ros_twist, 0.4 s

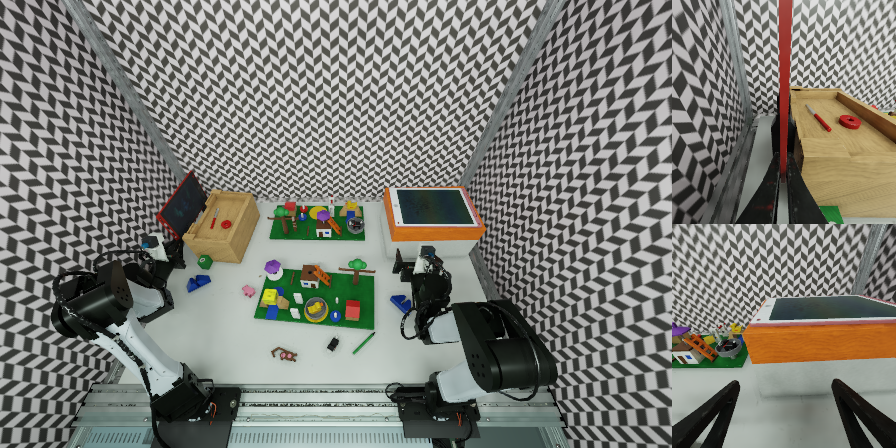R 377 -292 140, 100 -2 -9, -2 -100 -2, 92. L 441 483 124, 99 -11 1, -11 -99 -1, 6. Camera -47 -54 795, 64 1 -77, 0 -100 -1

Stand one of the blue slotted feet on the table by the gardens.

right_twist: {linear: {x: -0.055, y: 0.032, z: -0.014}, angular: {x: 0.40, y: 0.44, z: -0.03}}
right_gripper: {position: 0.092}
left_twist: {linear: {x: -0.065, y: -0.014, z: 0.011}, angular: {x: -0.04, y: 0.06, z: -0.05}}
left_gripper: {position: 0.021}
